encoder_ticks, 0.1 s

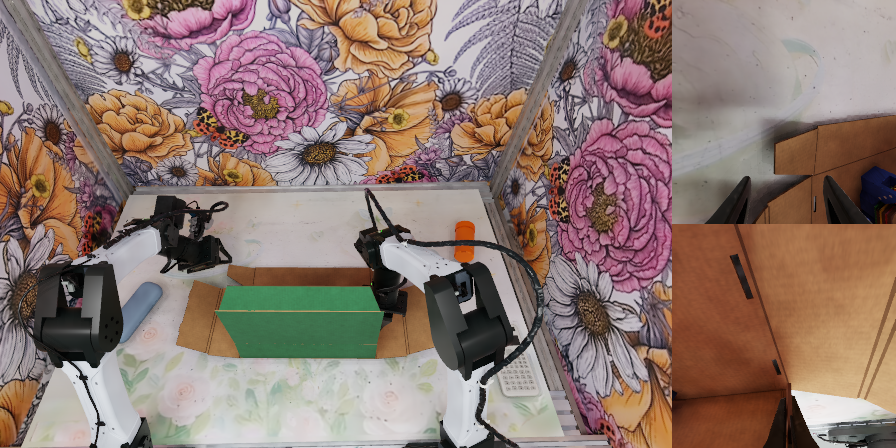R joints 22 111 79 -71 -8 33, 268 -172 56, -26 4 -96, -22 -98 1, 3. L joints -2 114 82 -39 26 -9, 441 219 71, 29 -44 -85, -2 -89 45, 50. Camera -119 -69 897, 63 -1 -77, -2 -100 0
2294,3310,2943,1238,1955,2427,3,2030,3350,2984,1609,2344,1948,50

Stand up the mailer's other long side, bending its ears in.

2294,3310,2943,1237,1955,2427,0,2032,3390,3000,1613,2361,1983,50
